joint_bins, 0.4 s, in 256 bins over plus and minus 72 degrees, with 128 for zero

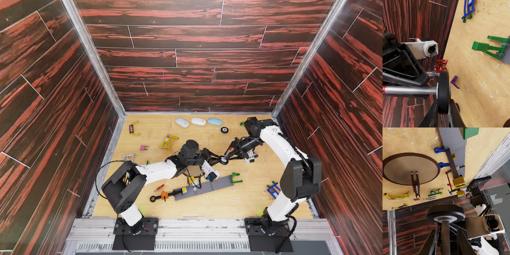R joints 11 99 84 -80 -48 101, 271 -129 203, -19 72 -66, -97 -4 24, 28. L joints -45 96 51 22 31 92, 265 -82 180, 19 -92 -34, -24 29 -93, 12. Camera -114 51 911, 62 0 -78, 0 -100 0

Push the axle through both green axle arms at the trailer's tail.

120 127 135 128 126 92 118 128 128 128 128 128 128 0
